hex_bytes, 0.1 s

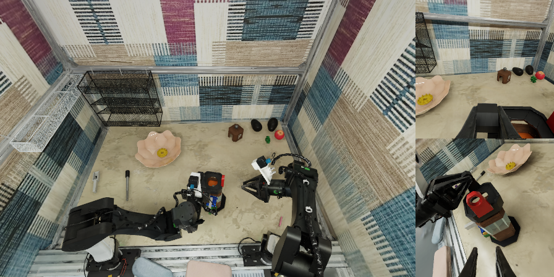R 136 675 330, -88 40 26, 44 46 77, 21. L -38 670 368, 17 -1 99, 99 -1 -17, 21. Camera 893, -1 77 64, 100 1 0

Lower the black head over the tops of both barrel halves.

800800800800800800C39800800800800800800E73
